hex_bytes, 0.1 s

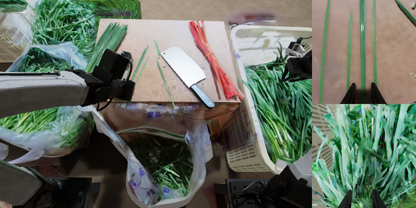R 526 560 359, 1 100 -2, 100 -1 -6, 32. L -105 540 310, 18 85 50, 95 -1 -32, 25. Camera 561, 0 91 41, 100 0 0

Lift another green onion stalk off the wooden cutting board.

7F77CA7677FC823836AA97CE7FB83A8137C580FBAB
